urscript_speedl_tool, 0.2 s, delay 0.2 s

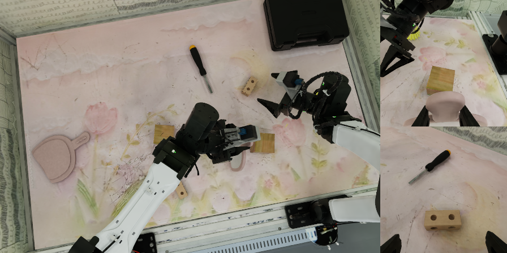R 241 762 232, -78 41 47, 51 0 86, 89. L 143 676 59, 86 51 5, 12 -10 -99, 32. Camera 832, 0 99 15, 100 0 0

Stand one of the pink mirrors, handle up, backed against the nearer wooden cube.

speedl(in_tool([0.000, 0.000, 0.000, 0.00, 0.00, -0.02]), a=5) # right
rq_move(3) # right
speedl(in_tool([-0.015, -0.002, 0.027, -0.20, 0.08, 0.06]), a=5) # left
rq_move(255) # left
